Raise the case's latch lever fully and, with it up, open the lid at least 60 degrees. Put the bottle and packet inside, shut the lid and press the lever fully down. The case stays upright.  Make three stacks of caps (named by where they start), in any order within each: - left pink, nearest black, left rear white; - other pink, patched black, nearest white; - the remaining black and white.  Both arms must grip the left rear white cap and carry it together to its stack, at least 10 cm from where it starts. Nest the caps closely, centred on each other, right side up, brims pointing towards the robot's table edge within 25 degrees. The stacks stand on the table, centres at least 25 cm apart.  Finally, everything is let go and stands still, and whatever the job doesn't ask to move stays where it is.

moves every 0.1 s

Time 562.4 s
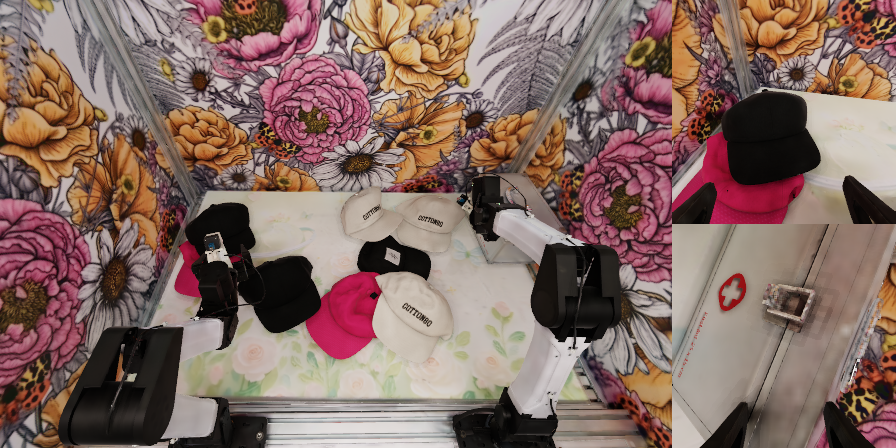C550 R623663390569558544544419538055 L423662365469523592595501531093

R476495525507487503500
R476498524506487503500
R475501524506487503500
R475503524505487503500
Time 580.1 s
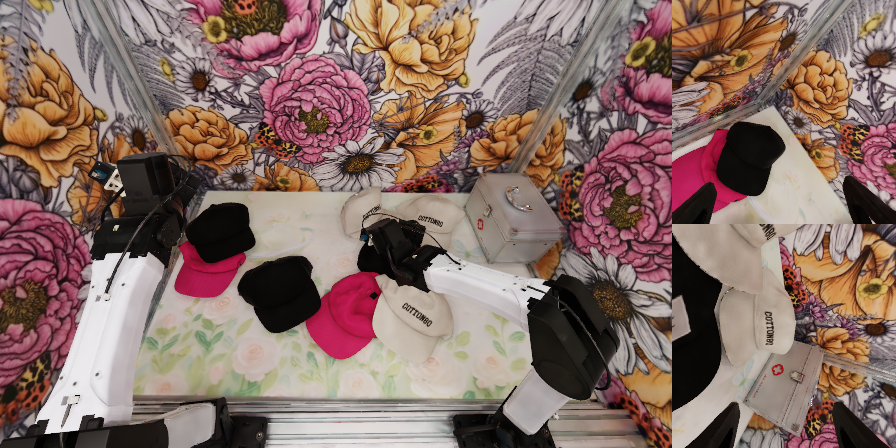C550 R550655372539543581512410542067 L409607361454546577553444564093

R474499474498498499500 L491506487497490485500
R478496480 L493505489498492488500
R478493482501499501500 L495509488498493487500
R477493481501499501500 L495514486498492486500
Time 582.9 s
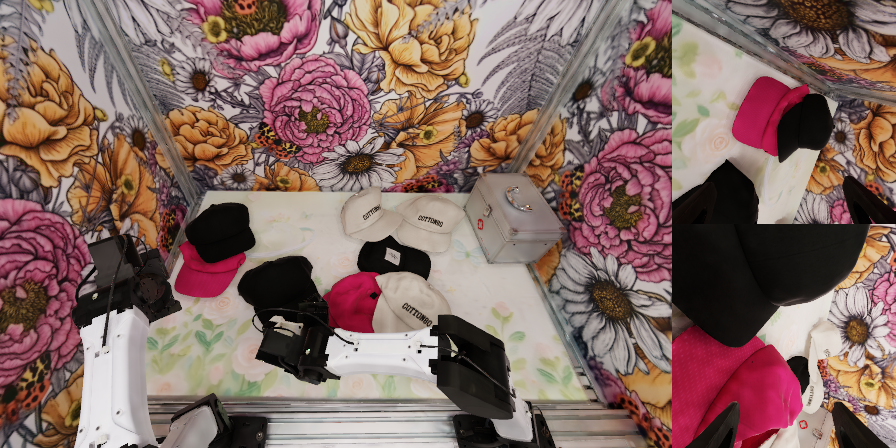C550 R488674329504553585493415553067 L401649332471578556465437569093

R474529486499497501500 L502502497
R477530486499497500500 L501503497
R486523491 L501503496
R488519494 L501503496
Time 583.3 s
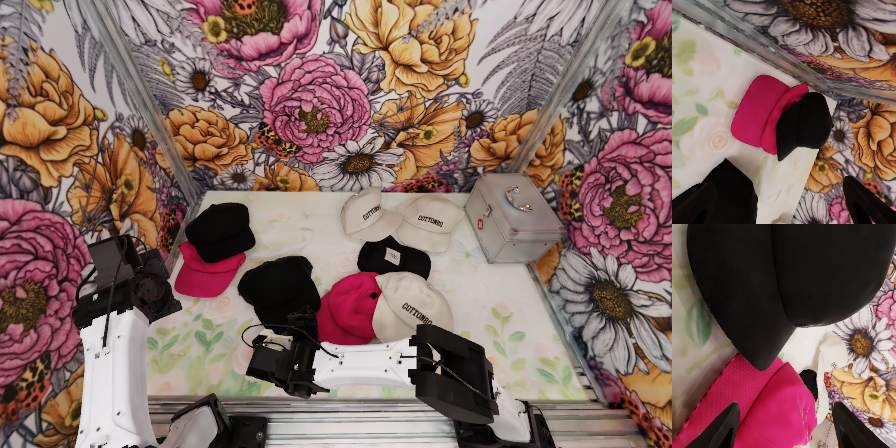C550 R481681325500553584491416553067 L401649332471577557464436568093

R488516495499500500500 L501503497
R488518494 L500502497
R491519493499499498500 L500502498
R493519493 L500502498
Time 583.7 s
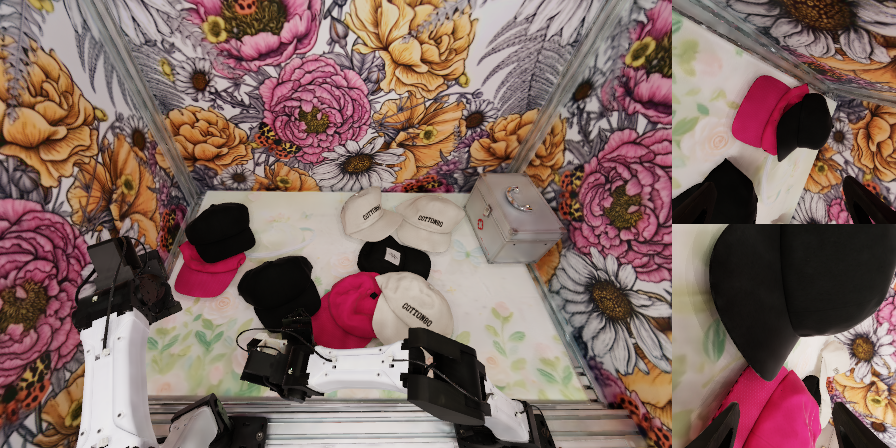C550 R477683323498554584491416554067 L401649332471577557463436568093

R493518495 L501502499
R493517495499500499500 L501501499
R493517495
R495516496
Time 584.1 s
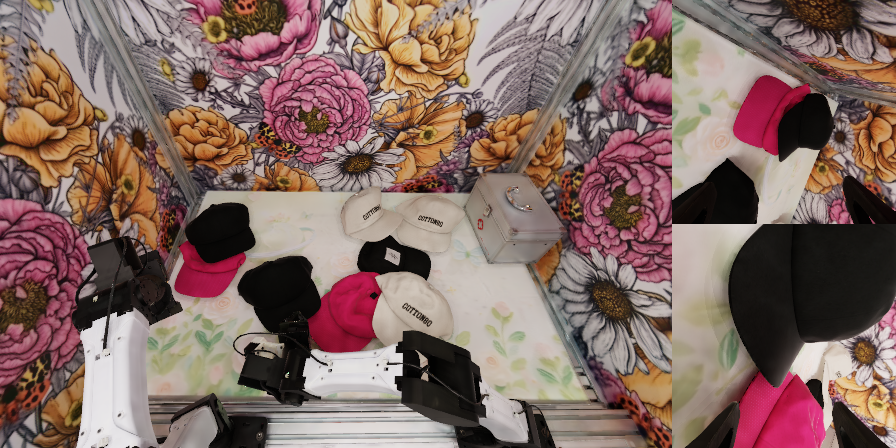C550 R475685322497554584491416554067 L401649331471578556463437568093

R496514497
R499513498
R500512498
R500512498
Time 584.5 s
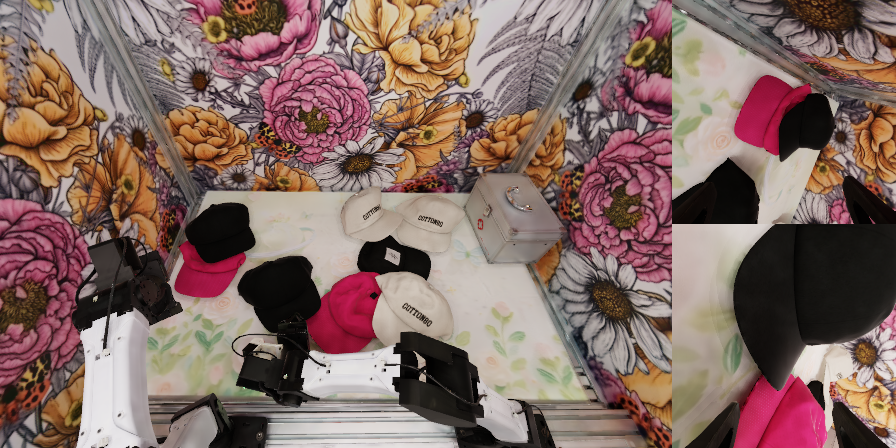C550 R475685322497554584491416554067 L401649331471578556463437569093

R500512498
R501511499
R502506499
R502502500
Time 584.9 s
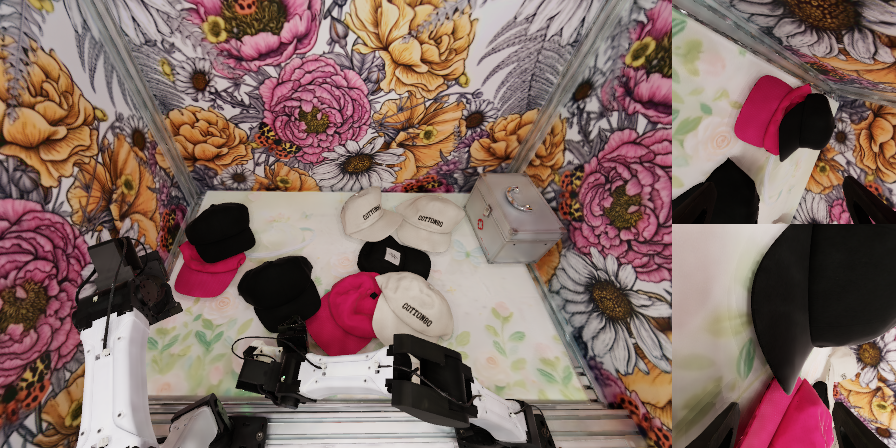C550 R475689321498555584490417555067 L401649331471578556463437569093

hold
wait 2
R500501509501499499500
R500502516
R500503519
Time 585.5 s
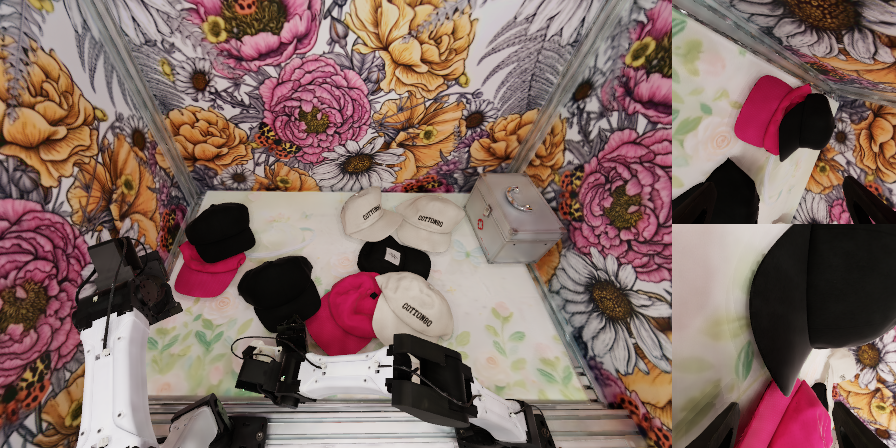C550 R474688322497554584490416554067 L401649331471578556463437569093

R502504521
R503505521
R503506518
R503507513
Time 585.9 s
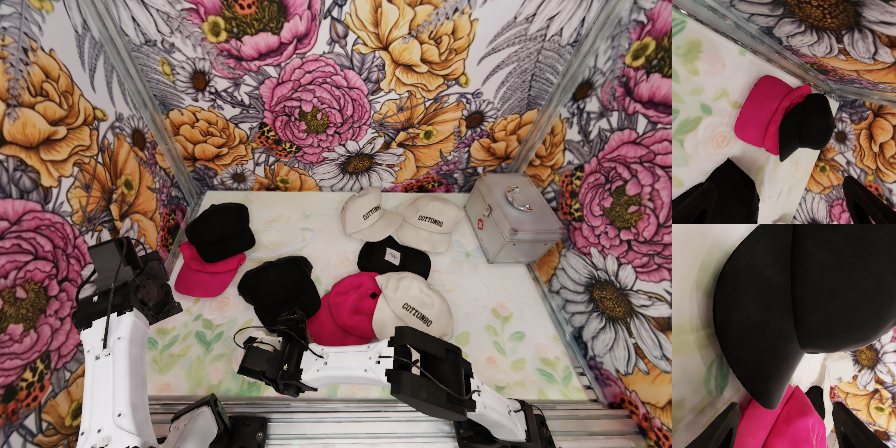C550 R474688327497554584491416553067 L401649331471578556463437569093

R503507512
R503507512
R503507514
R504507515
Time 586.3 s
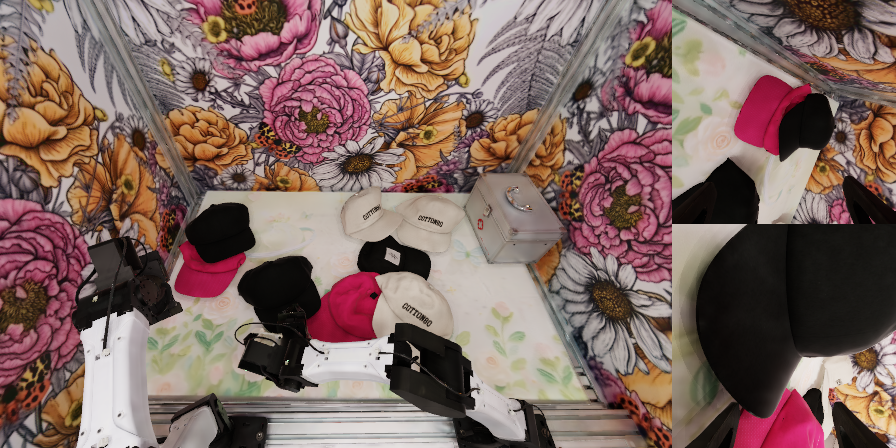C550 R474688329497554584491416553067 L401649331471578556463437568093

R504506513
R503506509
R502506506
R502506505
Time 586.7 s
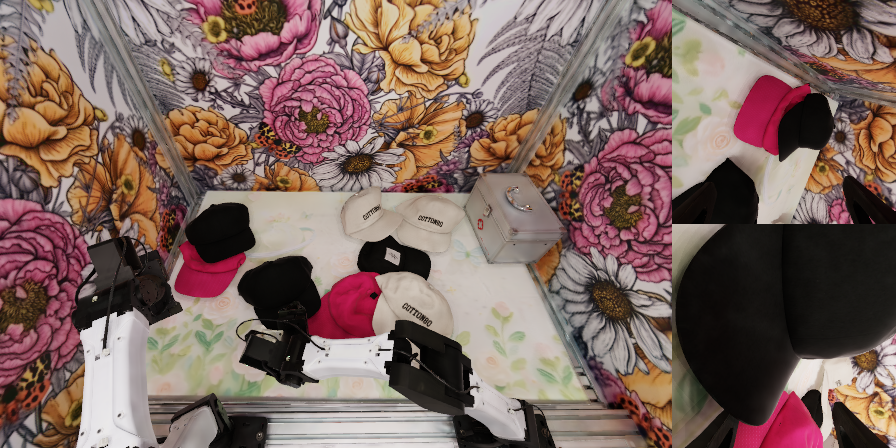C550 R474688331497554584490416553067 L401649331471578556463437568093

R502505505
R503505505
R503505505
R503504503
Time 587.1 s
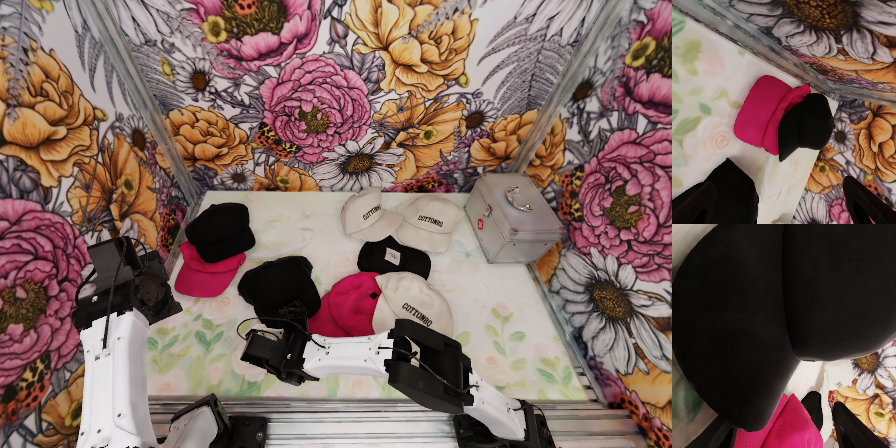C550 R474689332497554584490416554067 L401649331471578556463437568093

R502504501
R501502500
hold
hold
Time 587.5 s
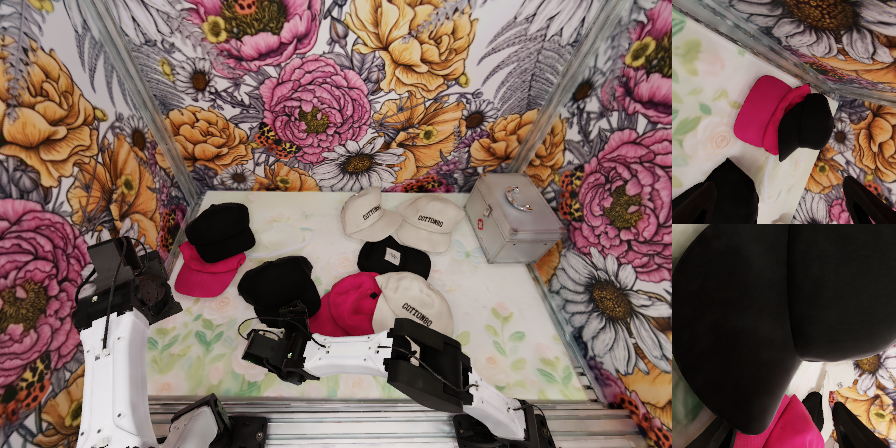C550 R474689332498554584489416554067 L401649331471578556463437568093

hold
R501500500501500500491
R501500500501500500491
R500499500501500500482
R499497500501500500482
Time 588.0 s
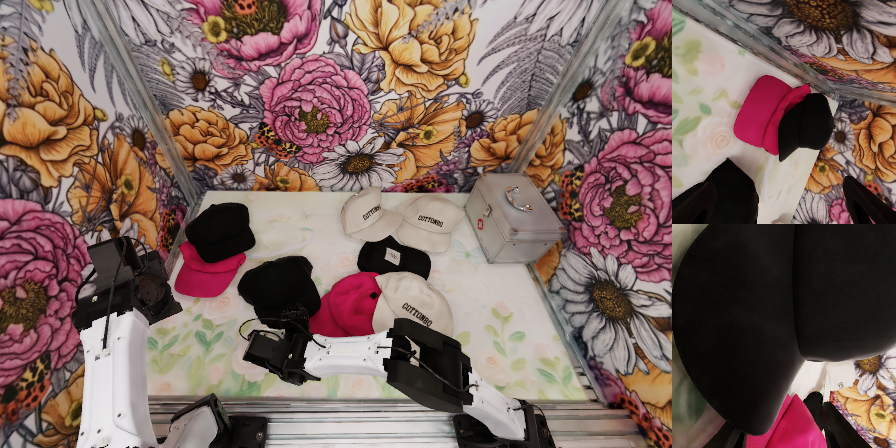C550 R475690332498554584488417554048 L401649331471578556463437568093

R499497500501500500482
R499497500501500500482
R499497500501501500482
R499497500501501500482
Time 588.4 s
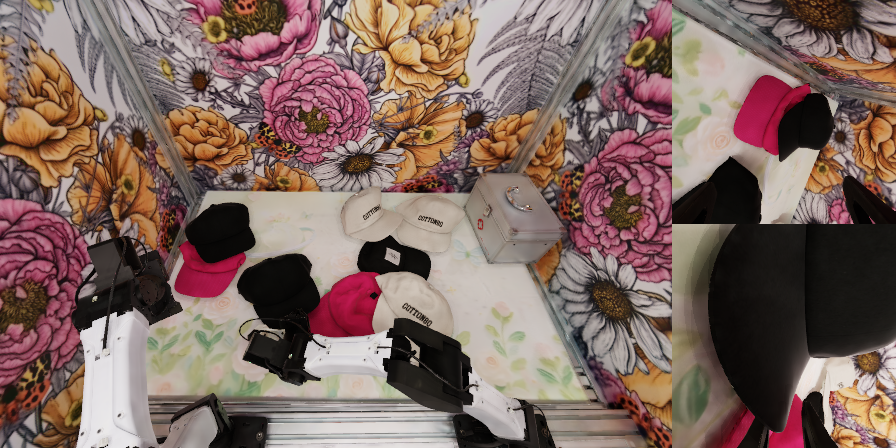C550 R475690332498554584488417554021 L401649331471578556463437568093

R499497500501501501484
R499497500501501501487
R499497501501501501491
R499498500500500501491
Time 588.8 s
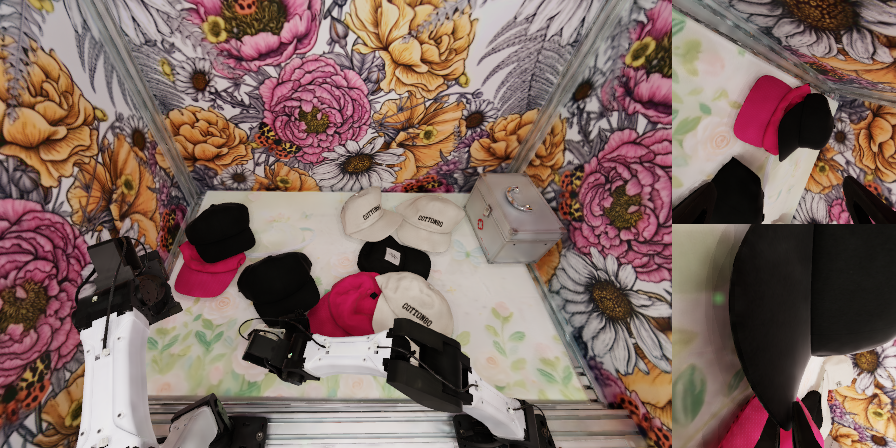C550 R475690332498554584488416553010 L401649331471578556463437568093

R499499500500500501495
R499500500500500501495
R499499500500500501495
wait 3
R500490500503500501492
R499480500507500501492
R500468501512500501492
R501457501516500501492
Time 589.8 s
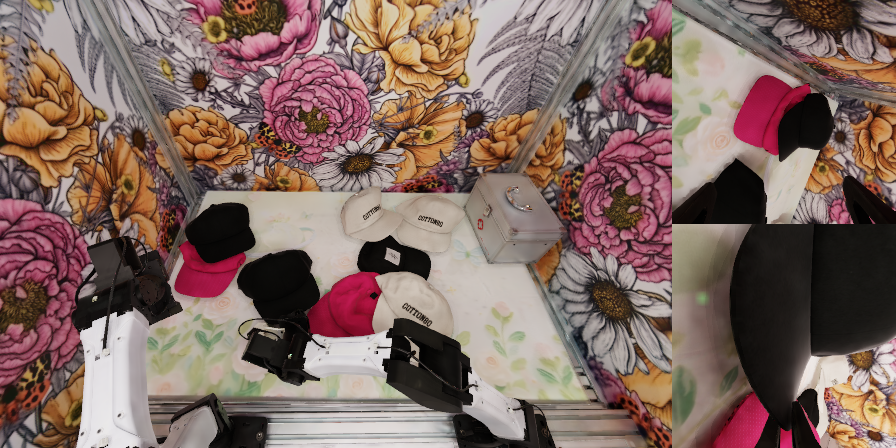C550 R475688333499550587488414550009 L401649331471578556463437568093

R501452500517500501492
R499446500517500502492
R498452501513500503492
R500462501509500502492
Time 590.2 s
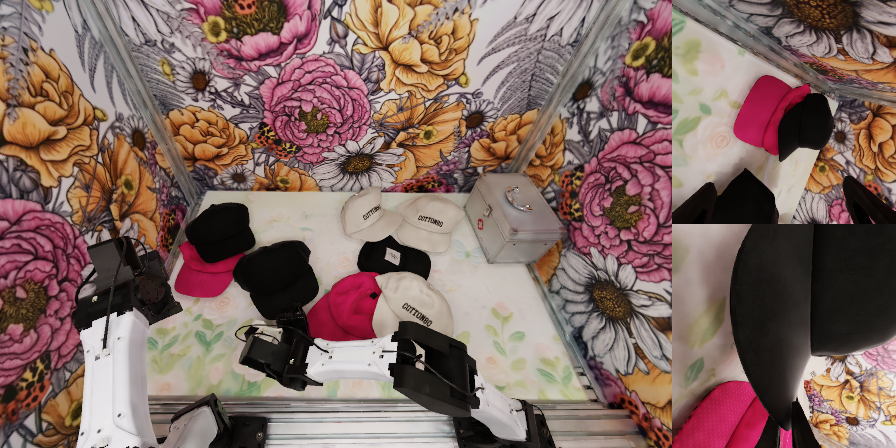C550 R474680333498540592488409539009 L401649331471578556463437568093

R501473500506500501492
R502479499505500501492
R502480498504500501492
R502480498504500501492
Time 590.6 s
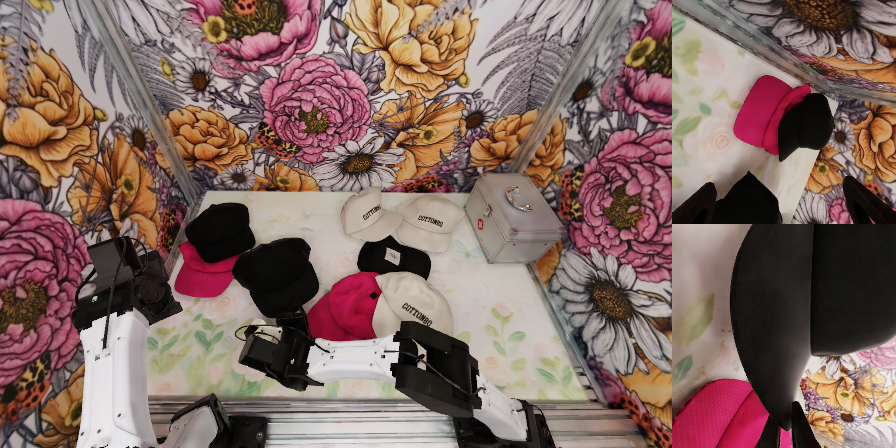C550 R475678333499538593487408537009 L401649331471578556463437568093

R500481498503500502492
R500486499
R500494500
hold
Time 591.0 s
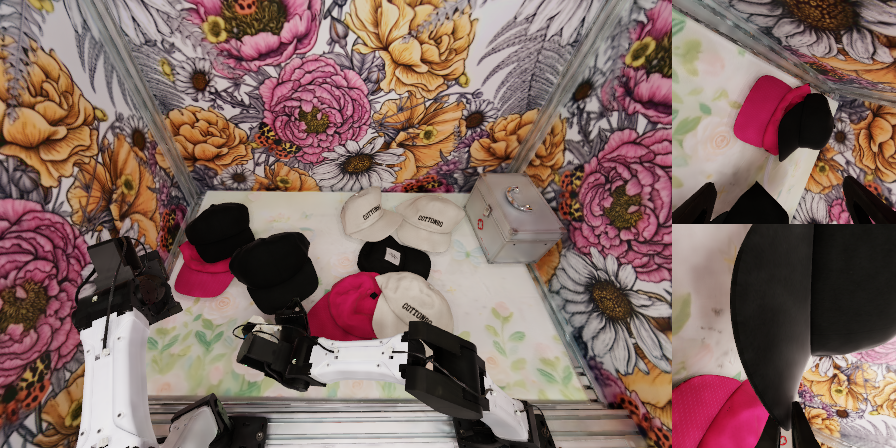C550 R474673333498535594490407535009 L401649331471578556463437568093

R501504500
R500504500
R500504500
R500503500
R500503500
R500503500
R500503500
R500503500
R500503500
R514497499498502499492
R528491497497504500492
R532488497497504500492
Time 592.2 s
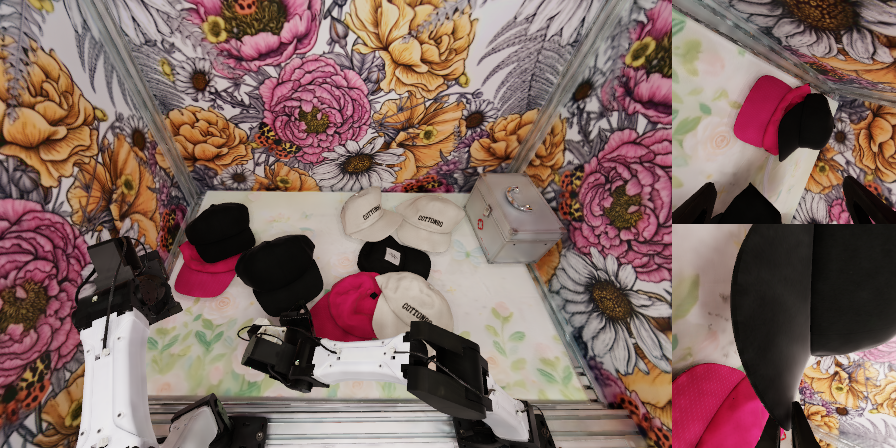C550 R478675332500536593487407536009 L401649331471578556463437568093

R536478498497506503492
R537475498497507505492
R543476498497507504492
R536484500497506502492
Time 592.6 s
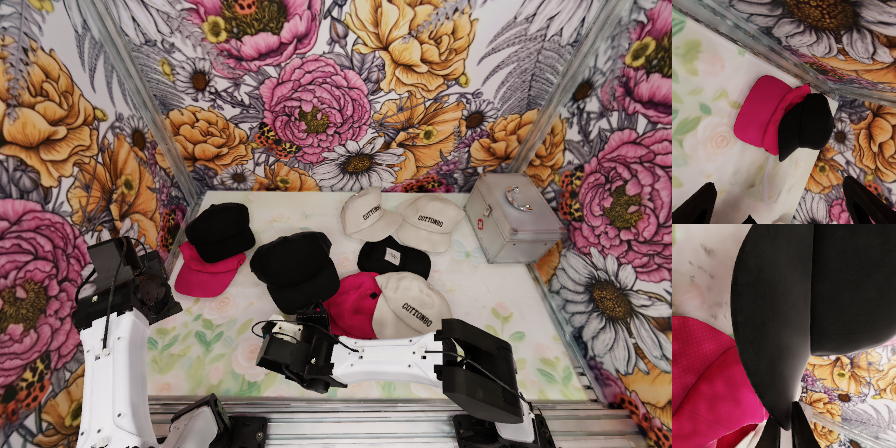C550 R489667330504538592491408538009 L401649331471578556463437568093

R537486501496507502492
R539486500496507502492
R546484498495508501492
R537486499496506502492
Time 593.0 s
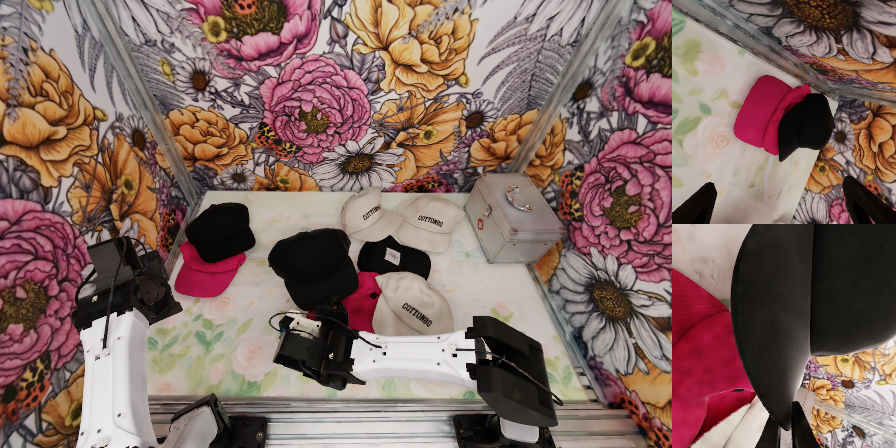C550 R500663329509540591494409541009 L401649331471578556463437568093

R537485500496507502492
R540488499495507501492
R547486498494508500492
R538488498495506501492
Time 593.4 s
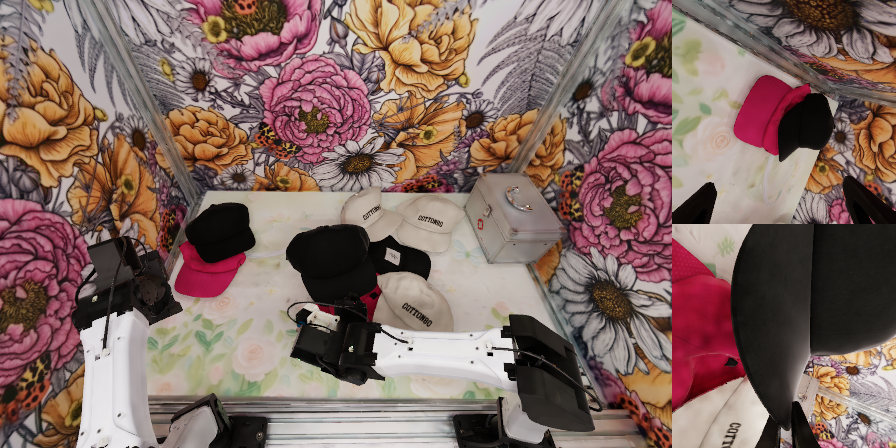C550 R511657329513543590498410543009 L401649331471578556463437568093

R539488497495507501492
R541489496495507500492
R547488496494508499492
R539490497495507500492
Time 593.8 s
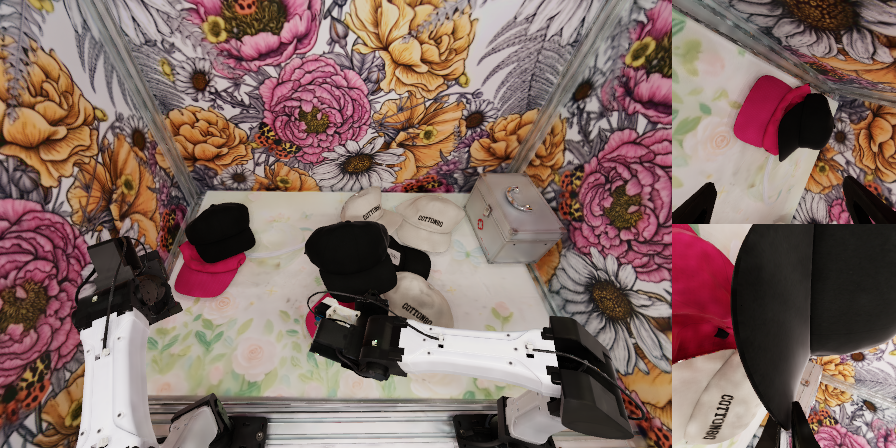C550 R520653328517545588501411545009 L401649331471578556463437568093

R541492497495507500492
R544495496495507499492
R551495495494508499492
R539495496495506499492
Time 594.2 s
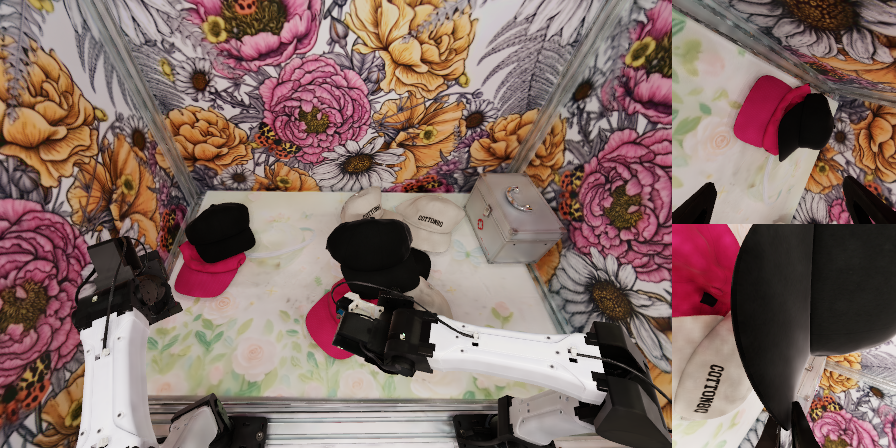C550 R534649327522548585505412548009 L401649331471578556463437568093

R539498496495506500492
R542503495494507499492
R550505494493508499492
R539503495495507499492
